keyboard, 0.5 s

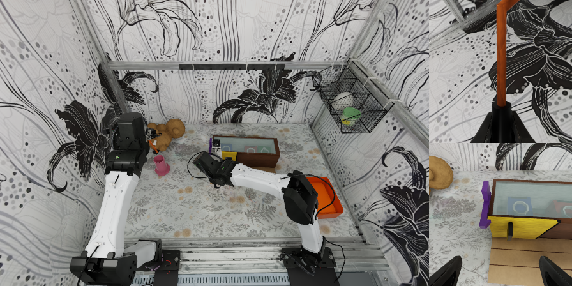R 6 738 516, 1 57 82, 100 1 -2, 88. L -347 486 467, -71 24 66, -18 85 -50, 17. Camera 908, 0 77 64, 100 0 0

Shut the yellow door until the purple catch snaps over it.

R> r2 j1 L> d2 f30 w21 k5 x17
